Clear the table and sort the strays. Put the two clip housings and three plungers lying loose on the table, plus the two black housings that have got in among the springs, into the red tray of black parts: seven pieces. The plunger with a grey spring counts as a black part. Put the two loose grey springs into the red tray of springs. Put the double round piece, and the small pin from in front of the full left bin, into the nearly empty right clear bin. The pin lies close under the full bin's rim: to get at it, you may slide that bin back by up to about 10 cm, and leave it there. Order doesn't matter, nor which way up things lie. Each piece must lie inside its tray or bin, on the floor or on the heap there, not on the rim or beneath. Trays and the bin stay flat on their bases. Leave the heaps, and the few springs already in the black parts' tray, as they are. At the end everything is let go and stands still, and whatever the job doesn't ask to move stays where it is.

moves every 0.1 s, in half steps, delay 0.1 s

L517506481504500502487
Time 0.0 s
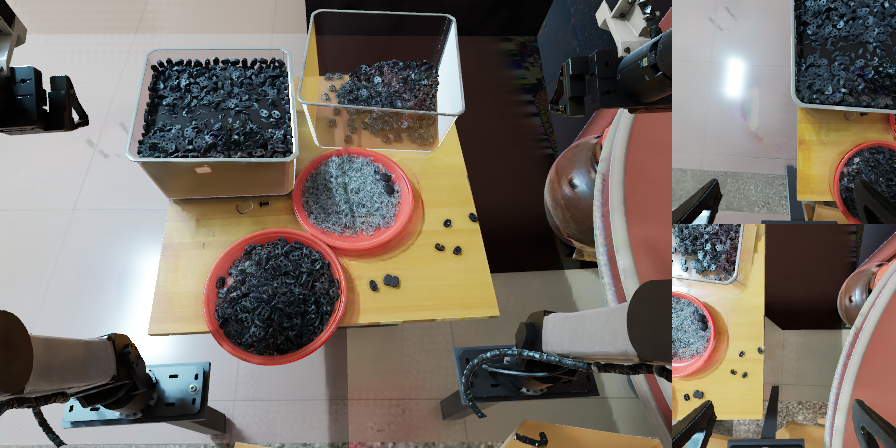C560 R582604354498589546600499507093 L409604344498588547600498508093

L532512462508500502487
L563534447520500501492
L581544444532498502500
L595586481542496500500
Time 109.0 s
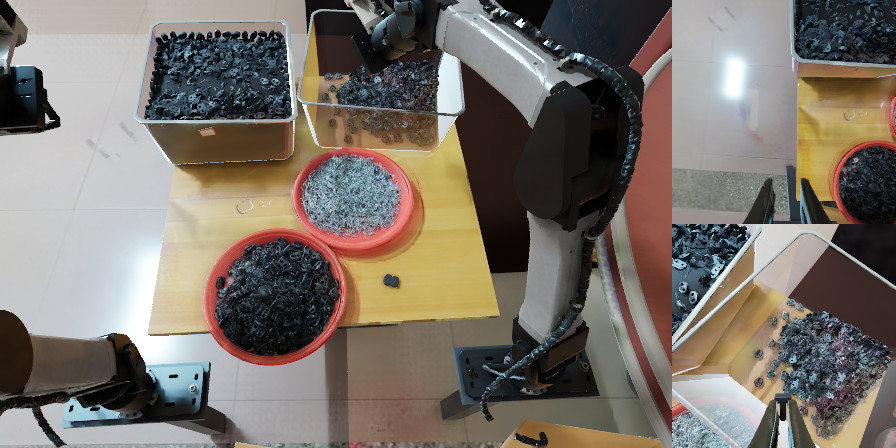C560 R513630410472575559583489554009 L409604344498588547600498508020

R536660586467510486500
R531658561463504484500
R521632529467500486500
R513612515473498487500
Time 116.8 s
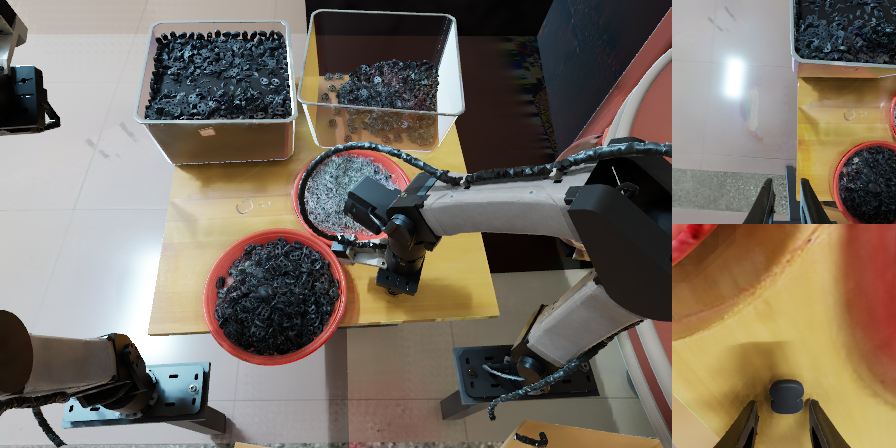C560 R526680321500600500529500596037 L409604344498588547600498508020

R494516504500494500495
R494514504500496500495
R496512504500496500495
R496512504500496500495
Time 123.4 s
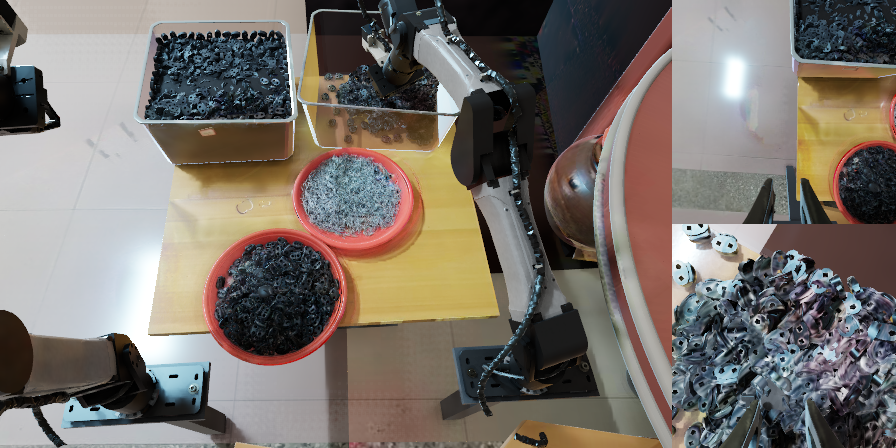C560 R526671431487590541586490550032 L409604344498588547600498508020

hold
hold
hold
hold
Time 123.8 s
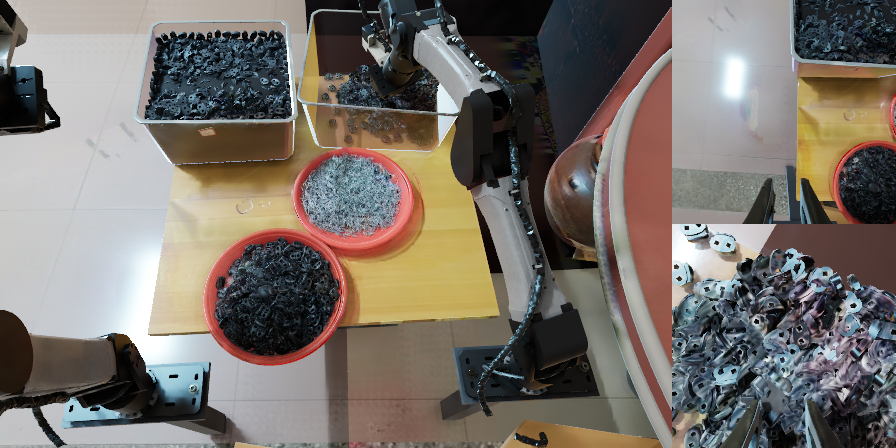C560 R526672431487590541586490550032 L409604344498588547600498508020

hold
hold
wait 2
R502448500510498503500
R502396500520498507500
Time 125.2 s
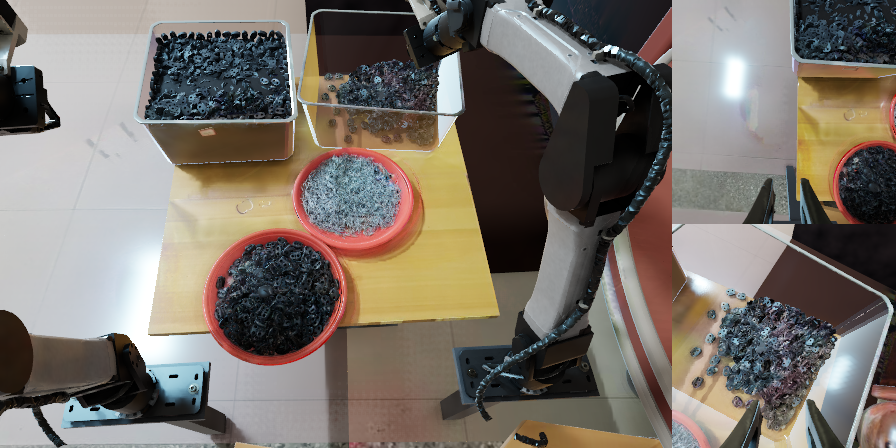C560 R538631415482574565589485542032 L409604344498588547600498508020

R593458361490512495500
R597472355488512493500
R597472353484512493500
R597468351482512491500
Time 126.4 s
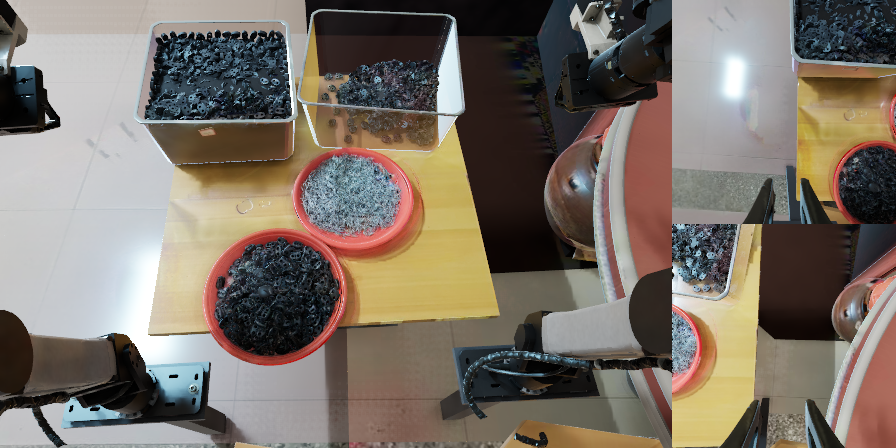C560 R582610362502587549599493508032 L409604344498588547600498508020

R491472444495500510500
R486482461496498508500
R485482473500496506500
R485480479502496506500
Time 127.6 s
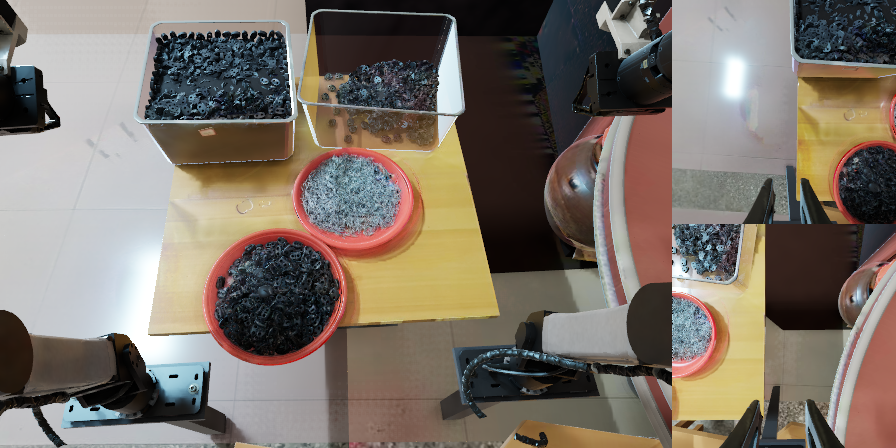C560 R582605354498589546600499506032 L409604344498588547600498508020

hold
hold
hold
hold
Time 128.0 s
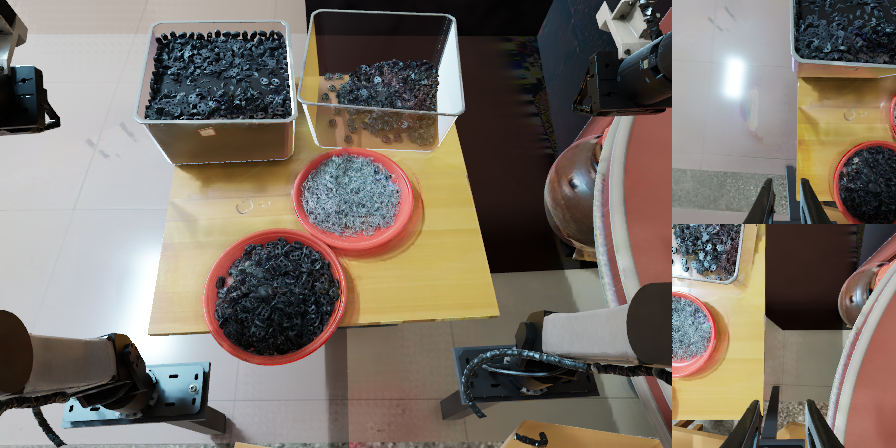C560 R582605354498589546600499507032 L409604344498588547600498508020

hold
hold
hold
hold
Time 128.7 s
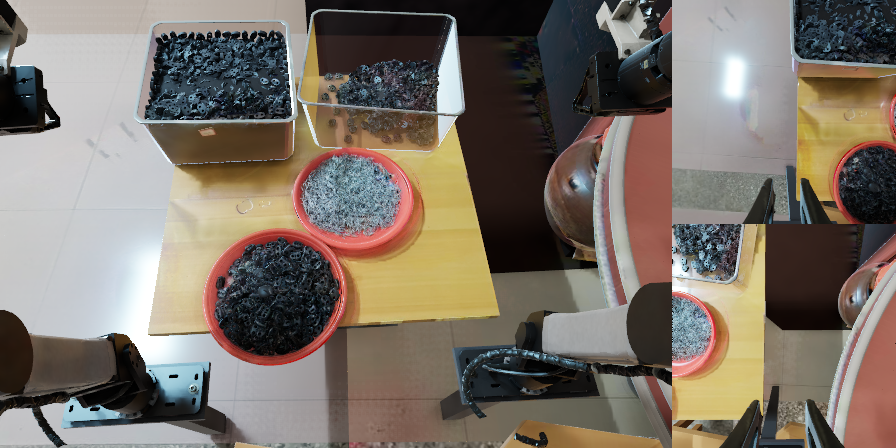C560 R582605354498589546600499507032 L409604344498588547600498508020

done
